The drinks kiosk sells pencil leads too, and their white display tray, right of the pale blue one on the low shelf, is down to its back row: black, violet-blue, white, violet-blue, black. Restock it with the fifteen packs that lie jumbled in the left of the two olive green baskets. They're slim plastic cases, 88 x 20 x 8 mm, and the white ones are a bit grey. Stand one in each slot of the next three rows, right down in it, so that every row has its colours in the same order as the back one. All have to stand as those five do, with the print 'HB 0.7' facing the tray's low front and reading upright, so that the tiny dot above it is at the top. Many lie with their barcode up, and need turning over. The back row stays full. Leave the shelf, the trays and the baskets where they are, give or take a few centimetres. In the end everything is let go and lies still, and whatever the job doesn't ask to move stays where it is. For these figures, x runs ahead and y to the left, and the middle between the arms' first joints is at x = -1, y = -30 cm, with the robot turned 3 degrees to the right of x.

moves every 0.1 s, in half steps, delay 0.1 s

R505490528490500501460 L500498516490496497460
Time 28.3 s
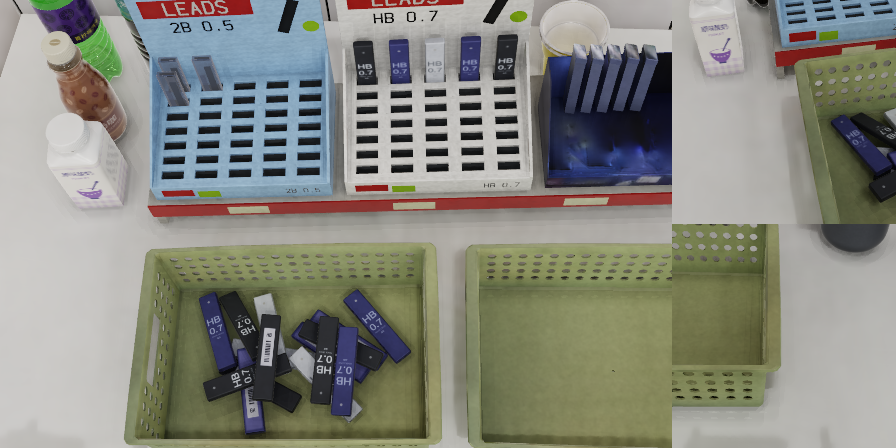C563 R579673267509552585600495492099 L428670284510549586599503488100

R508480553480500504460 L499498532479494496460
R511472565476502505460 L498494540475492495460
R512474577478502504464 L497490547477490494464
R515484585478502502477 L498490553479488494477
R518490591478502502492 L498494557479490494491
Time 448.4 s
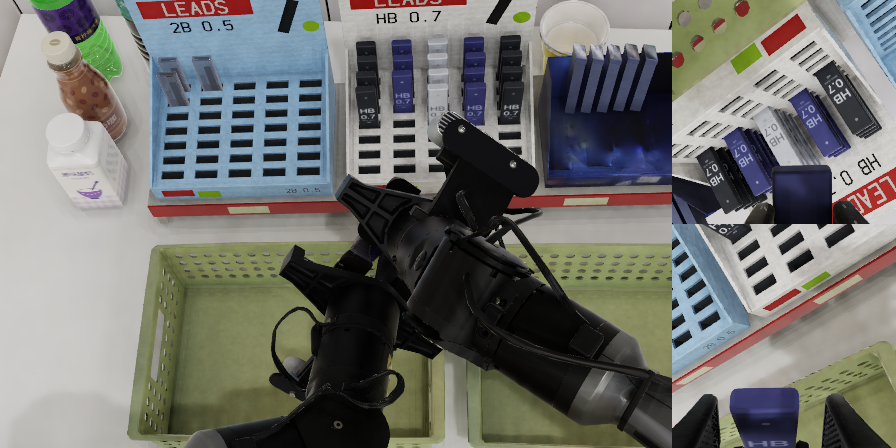C563 R500668333484576563579548462029 L493676330512545589420452535019

R500500500500500500489
R502500500500500500493
R502500500500500500493
R502500500498500500493
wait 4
L498498500500500500514
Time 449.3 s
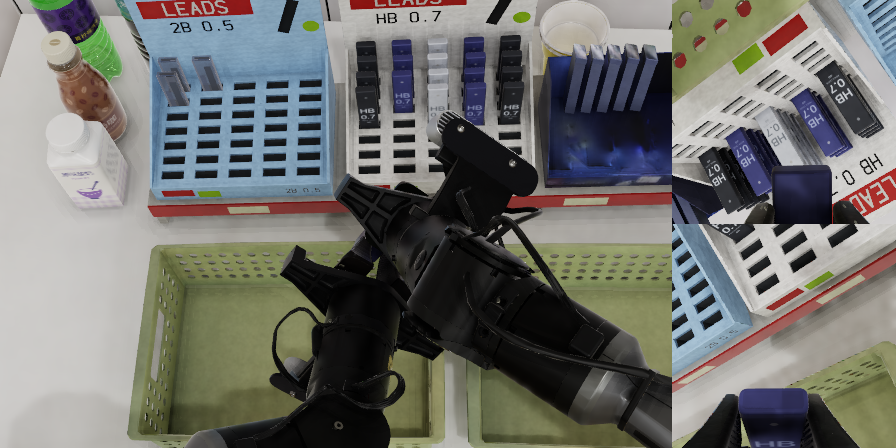C563 R499668333483576563579549463019 L493677330512545589420451535019

L498498500500500500512
L500498500500500500507
R496500496
R496500496
R496500496
L498490480500500502500
L496480460500502504500
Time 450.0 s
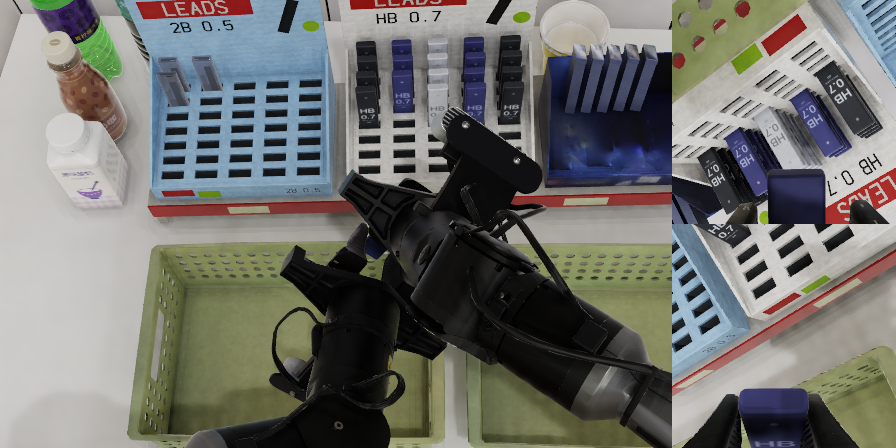C563 R500668333484576563579549462019 L493676330512545589420451535030

R498504504503498494490 L473482453492492497500
R499506510507496489490 L449490453483482490500
R500508516508494485504 L434506469474474485500
R502506520510492483500 L431516479470472481500
R502506520510492483490 L434522483468472479500
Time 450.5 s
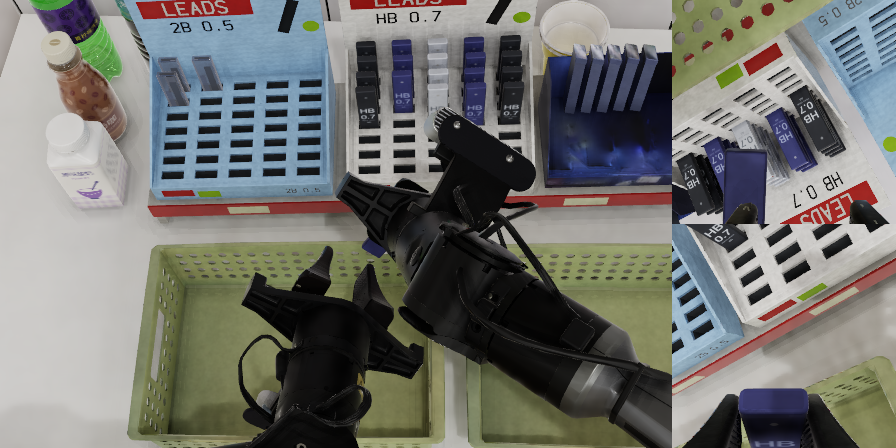C563 R500670335486576564581545464019 L485673323506551586413460530030

R502506520510492483490 L436524485466472479500
R502504520512492485504 L442524482468474479500
R500504520512490485500 L448524479467474477500
R500504520512490485490 L455520475467476473500
R496506519510490483490 L461520470469476473500
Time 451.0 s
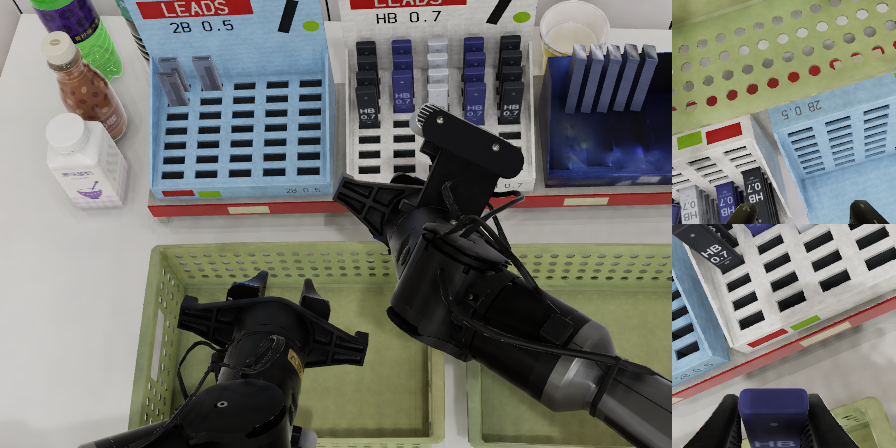C563 R501671338491573568587538470019 L472676320499568573403481516030

R496508519510490483504 L468516467469478469500
R496506519510490485500 L474514465471480469500
R496502519512490485490 L480510464470480467500
R494500519512490485490 L486508461472482465500
R492502519512488485504 L492504461474482463500
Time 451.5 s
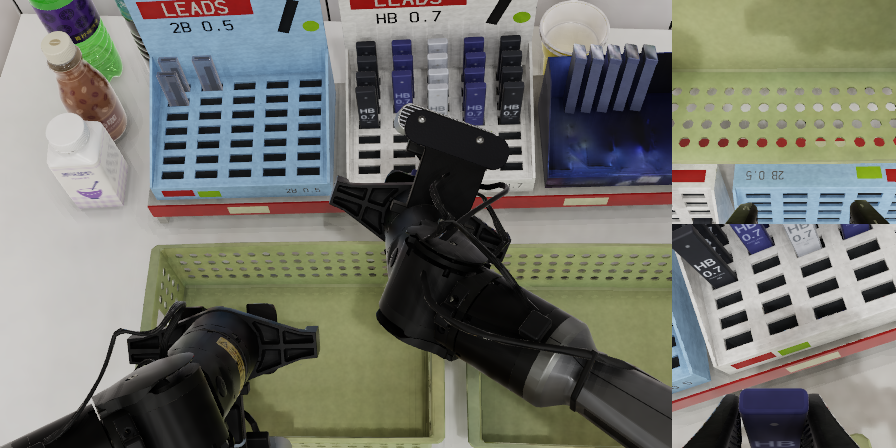C563 R502674342496571571592529476019 L464678314502582558400503499030

R490502519510488485500 L498500460474482463500
R490500519510488485490 L506494461476484460500
R490500519510488485490 L512488461477484458500
R492500519512488485504 L513490474478450448500
R490500517512488485500 L515494488475416438500
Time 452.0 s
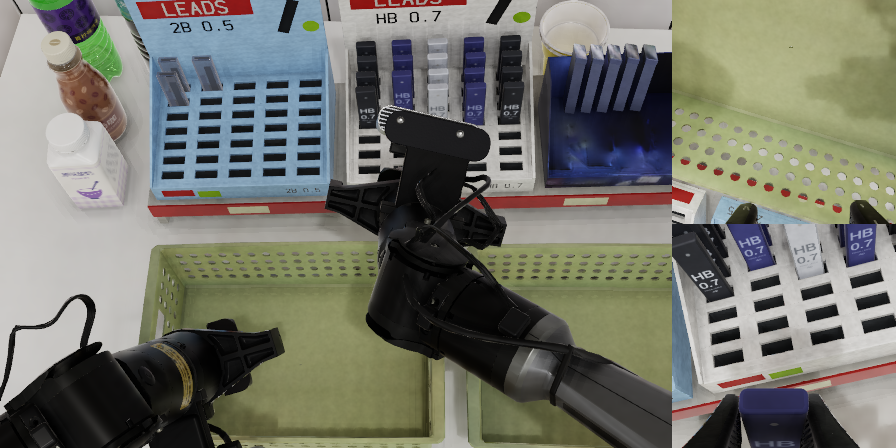C563 R502676345500567574596520482019 L461677306515588544406527480030

R490500517513488487490 L512498497473386432500
R490502515510488485490 L510500501471376431500
R488502517510488485490 L512500501470374429500
R490504517508488485504 L512498503471374431500
R488502519510488485500 L512498503473374431500
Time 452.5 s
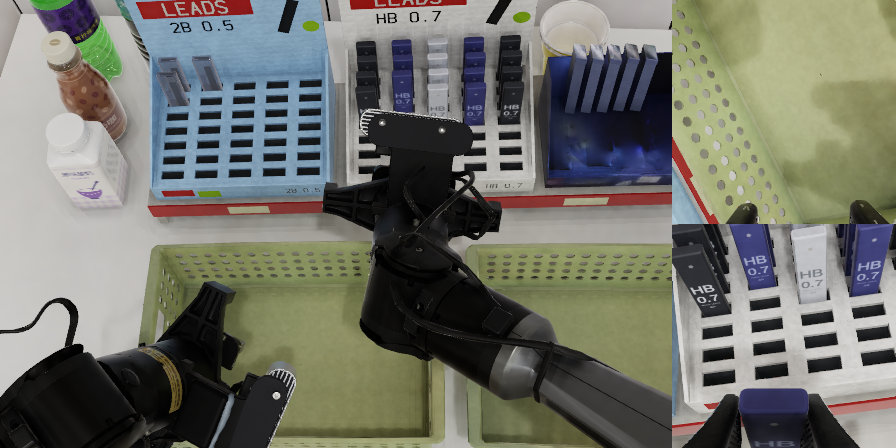C563 R501677348503563577599510488019 L462677304518589542465546419030

R488500521510488485490 L512498503473374431500
R489500529511488487490 L510498503473374431500
R489502533509490489490 L512496503475384434500
R491500527507492493504 L512496503483416452500
R497498524506494495490 L512496503485426455500
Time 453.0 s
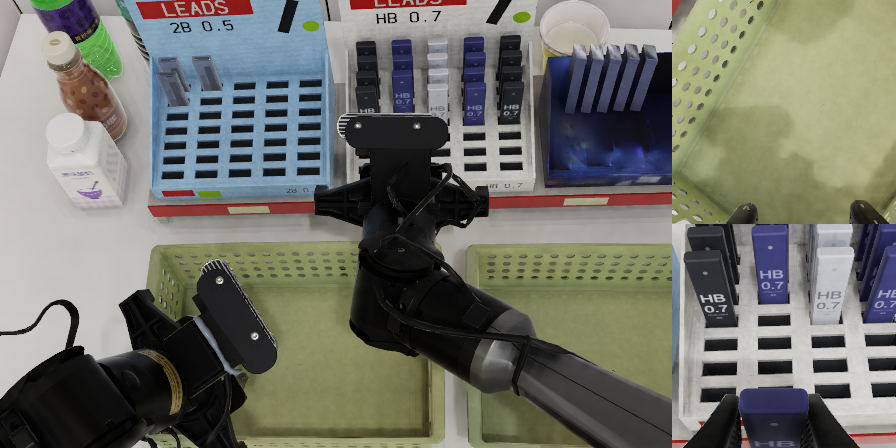C563 R499679352504560580600501495019 L462677304518589542558525422030

R499498524504496500493 L511496505486430459500
R499496524504496500494 L511496505485426457500
R498496520504498500493 L513496505490446467500
R498498518 L513496505488440463500
R498498518 L511496505486430459500
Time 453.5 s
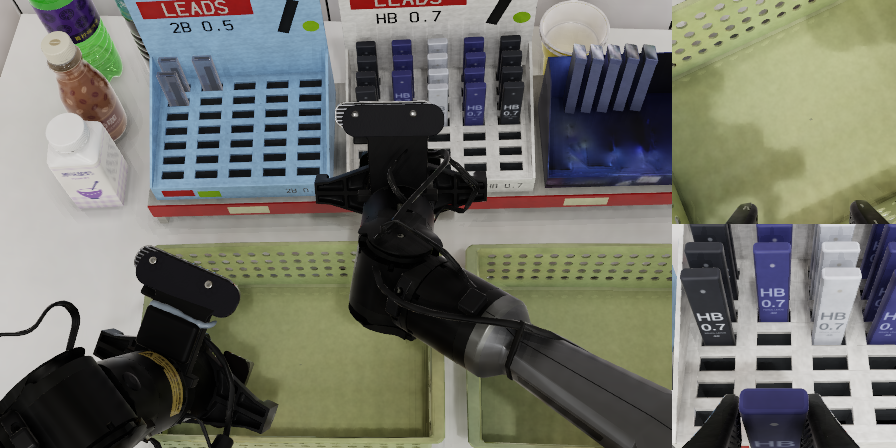C563 R499680356504559581600499496019 L462677304519589542591500459030

R500500520 L511496505483424456500
R499498514 L513496505491448469500
R499496510 L513496505496476482500
R497496506 L512496503501494492500
R496494504 L511496505
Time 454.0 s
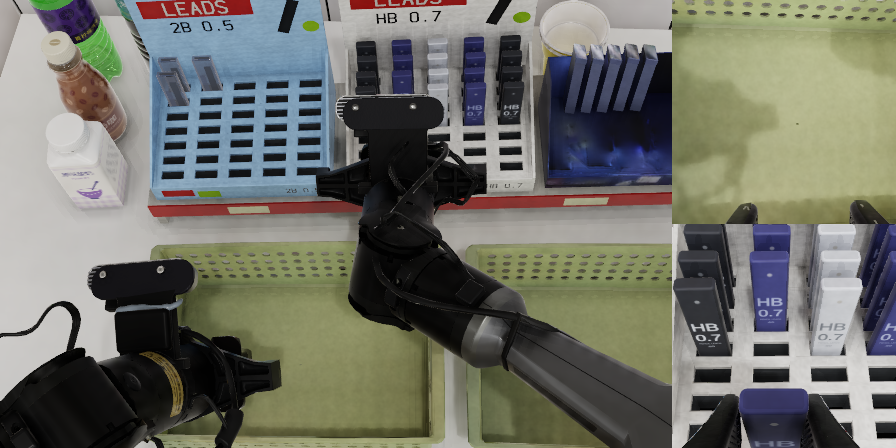C563 R500680358505558581600499495019 L462677304519589542598481495030

R496496504 L511496505
R496496504 L511496505
R498496504 L511496505
R498496502 L508498503
L504498504
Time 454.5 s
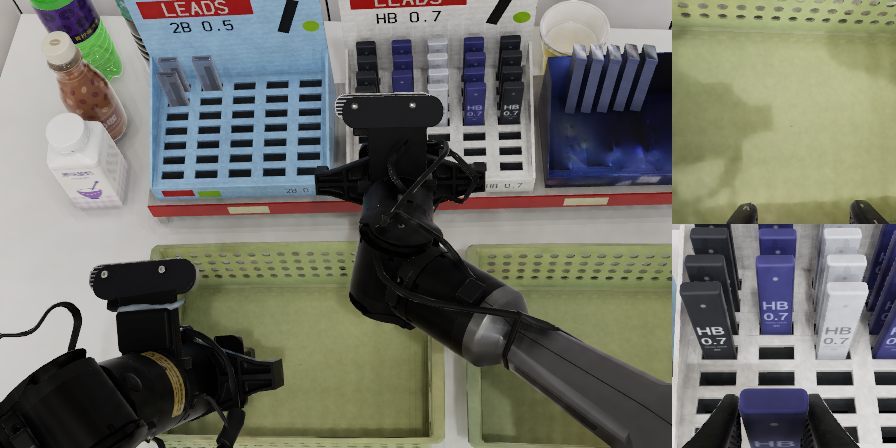C563 R499680358503558581600500496019 L462676305520588543598480495030

L502500502
hold
hold
R501496530
R502496558
R504500560
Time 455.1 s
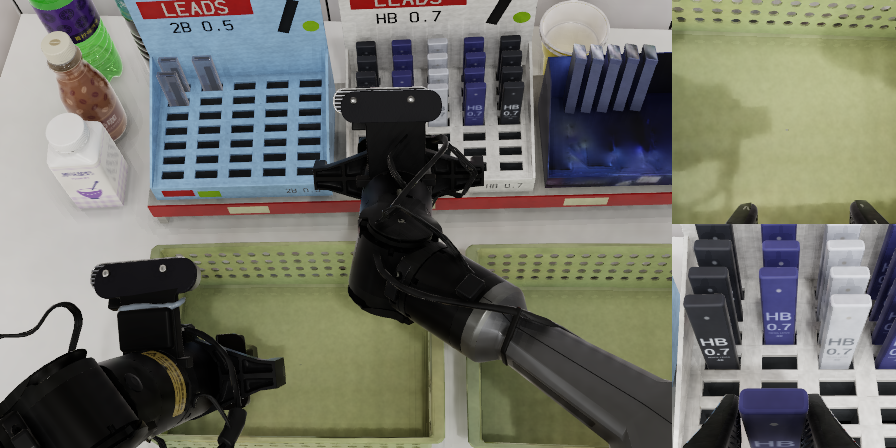C563 R499679361503557582600500496019 L463676305521588543598479495030

R504508556
R501510548
R500508538
R501510530
R505512526
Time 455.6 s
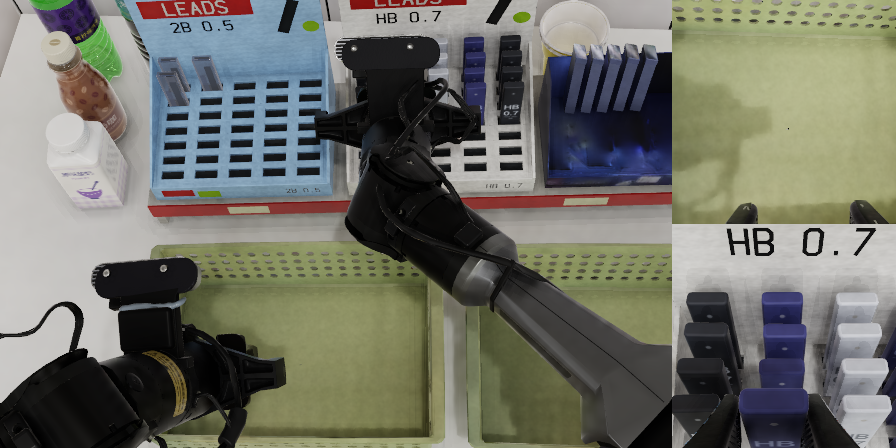C563 R499679373502556583600500497019 L463676305521588543598479495030

R506512515
R505514508494502499490
R504516502494502501490
R504516500
R506518497
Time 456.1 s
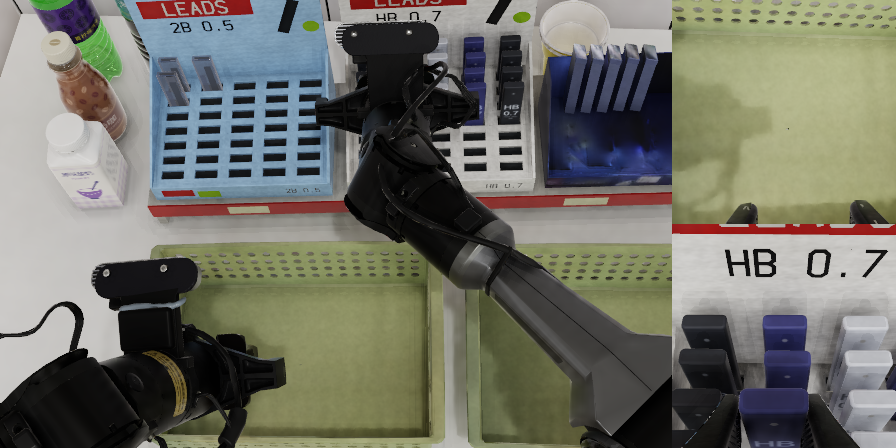C563 R499680376502557582600500498019 L463676305521588543598479495030

R504520498
R502520498
R502520498
R502522498
R502524498
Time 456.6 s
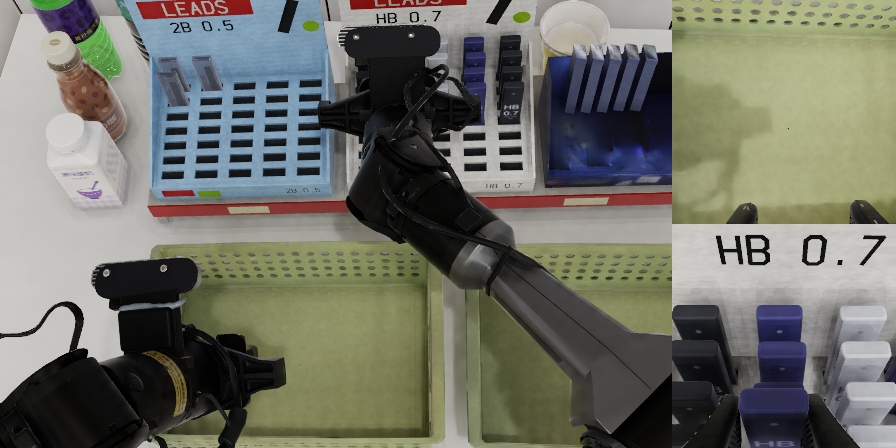C563 R499682376502558582600500497019 L463676305521588543598479495030

R502520500
R500514500
R500508500
R502508500
R502508500
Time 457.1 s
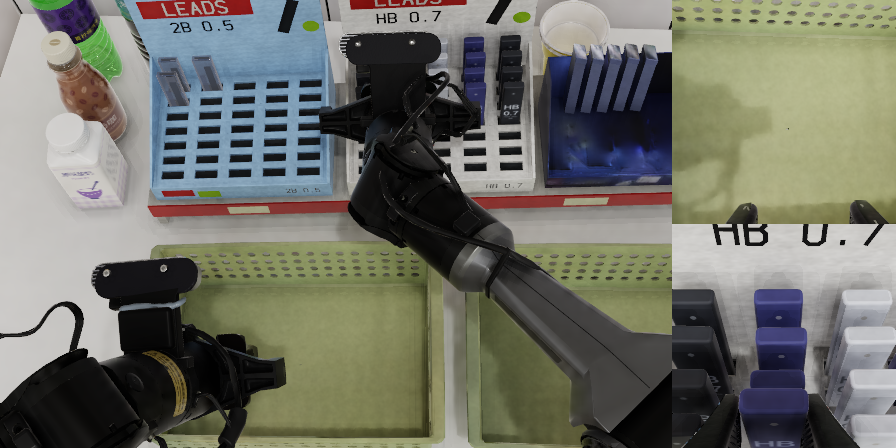C563 R499684376502558581600500497019 L463676305521588543598479495030

R500508500
R500506500
R500504500
R502504500
hold
hold
